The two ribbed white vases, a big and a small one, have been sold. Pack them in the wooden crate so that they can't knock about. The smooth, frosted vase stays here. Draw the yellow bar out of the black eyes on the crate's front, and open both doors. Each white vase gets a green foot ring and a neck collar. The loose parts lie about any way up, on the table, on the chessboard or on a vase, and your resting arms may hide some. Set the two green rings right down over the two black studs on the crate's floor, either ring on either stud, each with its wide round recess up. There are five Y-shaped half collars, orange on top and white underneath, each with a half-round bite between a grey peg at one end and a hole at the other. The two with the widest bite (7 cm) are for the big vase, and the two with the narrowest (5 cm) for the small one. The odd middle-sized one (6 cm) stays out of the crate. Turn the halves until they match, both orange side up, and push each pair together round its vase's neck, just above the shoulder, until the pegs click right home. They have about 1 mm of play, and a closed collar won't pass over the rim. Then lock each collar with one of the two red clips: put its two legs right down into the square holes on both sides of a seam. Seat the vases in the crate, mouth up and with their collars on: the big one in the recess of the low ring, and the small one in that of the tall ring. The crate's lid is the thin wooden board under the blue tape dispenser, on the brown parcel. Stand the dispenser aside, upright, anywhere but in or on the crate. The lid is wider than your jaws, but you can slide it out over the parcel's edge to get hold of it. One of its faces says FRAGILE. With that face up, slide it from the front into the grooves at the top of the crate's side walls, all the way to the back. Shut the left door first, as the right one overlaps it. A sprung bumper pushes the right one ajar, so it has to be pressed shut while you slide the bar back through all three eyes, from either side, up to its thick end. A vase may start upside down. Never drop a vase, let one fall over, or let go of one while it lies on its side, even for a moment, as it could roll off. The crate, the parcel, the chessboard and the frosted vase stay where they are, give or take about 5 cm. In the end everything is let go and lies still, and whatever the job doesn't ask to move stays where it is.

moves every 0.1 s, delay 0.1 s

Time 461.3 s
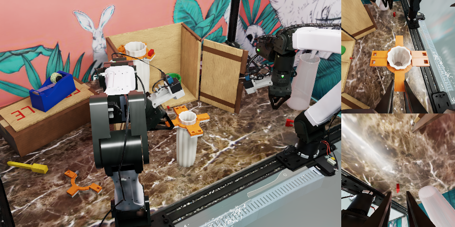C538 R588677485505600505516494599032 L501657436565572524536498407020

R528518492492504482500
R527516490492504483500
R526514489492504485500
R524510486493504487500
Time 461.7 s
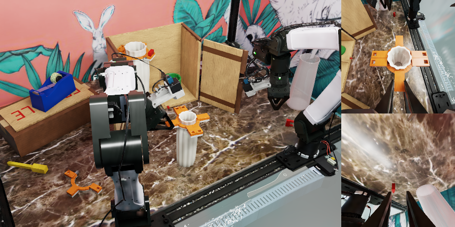C538 R591681488514599504518493598032 L501657436565572524536498407020

R523510483491503487500
R523511480490502486500
R524513479488502485500
R524514480488502485500
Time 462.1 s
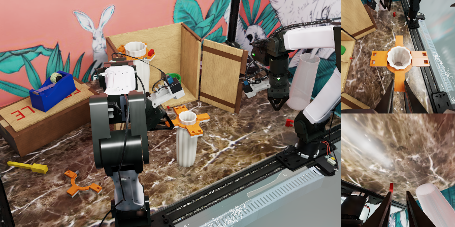C538 R592682489518598503520493598032 L501657436565572524536498407020

R523513481489502486500
R521511482490501487500
R518506482492501490500
R517502481493500492500
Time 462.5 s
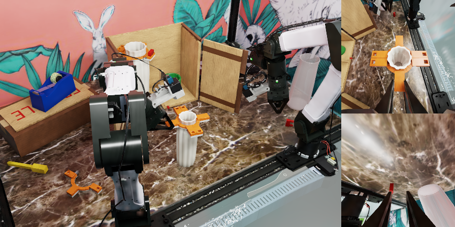C538 R594685489524597499520496598032 L501657436565572524536498407020

R517502481493501492500
R516502481493501492500
R516502480493501492500
R516502480493500492500
R517503480493501492500
R517502480492501492500
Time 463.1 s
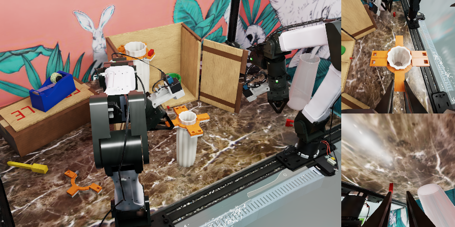C538 R594685489524597499521495598032 L501657436565572524536498407020

R517503480492501492500
R516502480492500492500
R516502480492500492500
R500500500500500500500
hold
hold
R502500498
R501500499
R500500500
R500500500500500500500
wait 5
R503501497499502499500
R508503491497505497500
R510504488496507496500
R510504488496506496500
R509504488495504496500
R509504488495503496500
R508504488495502496500
